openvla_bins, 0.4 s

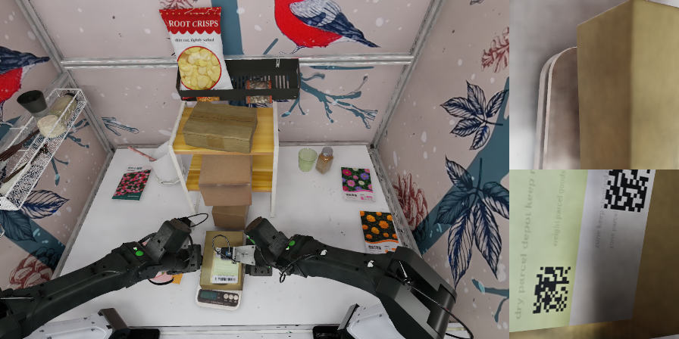R -22 258 814, -48 31 82, 2 -93 36, 46. L -158 264 813, 43 28 86, 89 -27 -36, 0. Camera 876, -1 -65 -76

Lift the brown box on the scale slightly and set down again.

141 144 145 121 144 121 128 112 143 144 121 112 134 0
